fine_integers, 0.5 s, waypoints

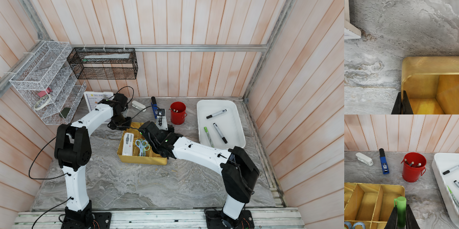R 361 -30 208, 88 -8 -46, -6 -100 6, 12. L 439 199 73, 19 -3 -98, -9 -100 1, 3. Camera -124 -59 878, 64 -1 -77, -1 -100 0
36122,-2986,20755,26188,-340,15776,1211,43920,19879,7334,31052,-1407,3014,283

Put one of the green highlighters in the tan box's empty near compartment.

35466,-1672,21667,25798,-1034,16656,20,43311,20043,6950,31198,-1553,2733,0
